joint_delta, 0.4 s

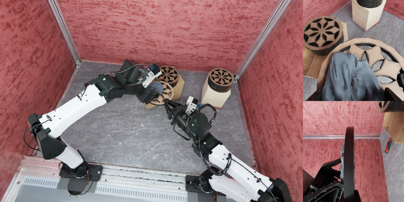R joints 41 53 30 22 -1 90, 265 -73 285, 75 66 -1, -1 -1 -100, 9. L joints -43 88 94 -46 5 4, 308 -4 308, 50 -58 -64, -76 -65 -1, 74. Camera -159 -31 904, 56 3 -83, 10 -99 3

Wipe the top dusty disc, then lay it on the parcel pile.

R495507501511503504491 L518421511367516513459
